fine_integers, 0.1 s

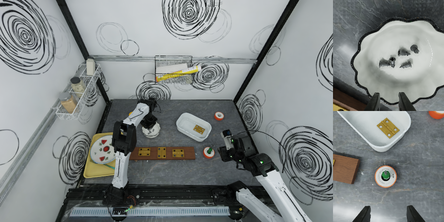R 199 -249 195, 59 13 -80, 22 -97 0, 45. L 405 174 81, -1 -1 -100, 71 -70 0, 24. Camera -122 74 900, 64 -2 -77, 0 -100 2
19892,-24877,19457,-28955,-3294,-9747,4474,40524,17444,8118,28980,12102,-225,2380

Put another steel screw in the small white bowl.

19892,-24872,19466,-28958,-3284,-9730,4528,38759,16977,8264,30323,8518,-276,2423
